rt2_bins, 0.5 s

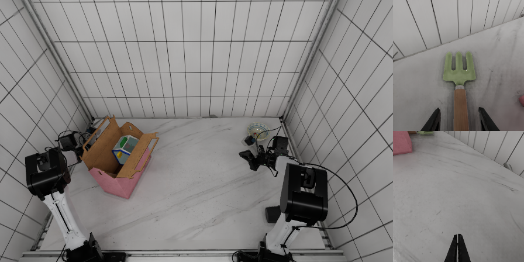R 410 -266 108, 54 68 -50, 79 -61 3, 0. L 529 415 56, 80 -43 -42, -48 -88 0, 45. Camera -130 -64 898, 66 1 -75, 0 -100 -1

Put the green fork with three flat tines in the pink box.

0 128 128 128 128 128 128 255 135 126 113 130 127 128 128
